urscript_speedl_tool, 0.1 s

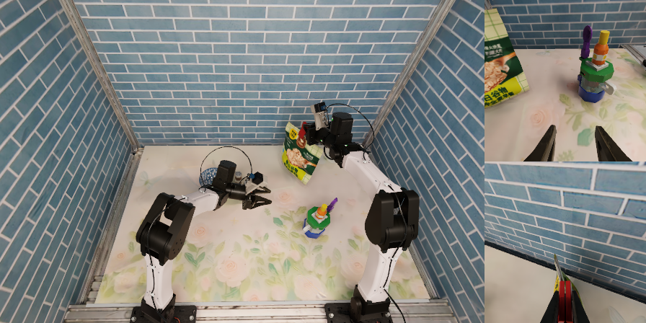R 257 654 713, -37 35 86, 92 0 39, 12. L 101 776 470, 96 27 0, 0 -2 -100, 41. Camera 916, 1 77 63, 100 -1 0

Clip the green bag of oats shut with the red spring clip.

speedl(in_tool([0.000, 0.000, 0.000, 0.00, 0.00, 0.00]), a=5) # right
rq_move(239) # right
speedl(in_tool([0.000, 0.000, 0.000, 0.00, 0.00, 0.00]), a=5) # left
rq_move(140) # left
